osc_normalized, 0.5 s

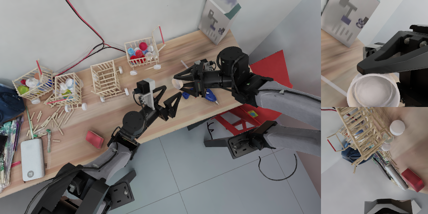R 288 -94 156, 40 84 -37, -62 -5 -78, 42. L 264 -53 158, 45 -89 -11, -71 -43 57, 73. Camera 104 45 760, 20 -8 -98, -36 -93 0

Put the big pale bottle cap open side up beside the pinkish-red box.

[-0.001, -0.002, -0.009, -0.011, 0.006, -0.006, 0.31, 0.044, -0.082, -0.012, 0.000, 0.000, 0.000, -0.57]
